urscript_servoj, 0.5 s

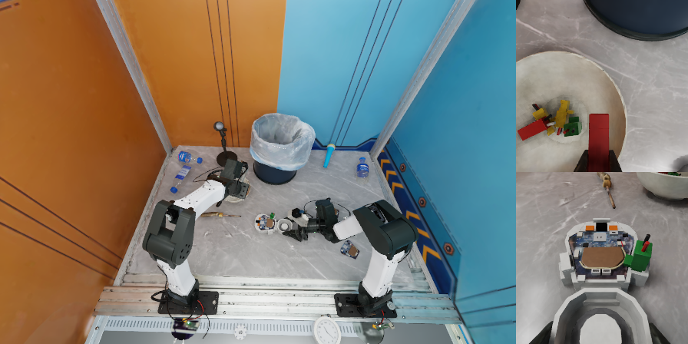R joints 22 110 33 36 -52 -32, 283 -50 20, 14 90 -41, 99 -17 -2, 62. L joints -20 101 70 -26 1 0, 417 148 96, 52 -21 -83, -36 -93 1, 13. Camera -119 75 865, 64 0 -77, 1 -100 1
servoj([0.3805, 1.9129, 0.5695, 0.6313, -0.9022, -0.5670]) # right
rq_move(85) # right
servoj([-0.3565, 1.7571, 1.2235, -0.4467, 0.0136, 0.0063]) # left
rq_move(219) # left

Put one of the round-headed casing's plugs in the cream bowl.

servoj([0.3691, 1.9192, 0.5665, 0.5926, -0.8516, -0.5593]) # right
rq_move(198) # right
servoj([-0.2824, 1.8483, 1.2441, -0.3054, 0.1293, 0.1617]) # left
rq_move(255) # left
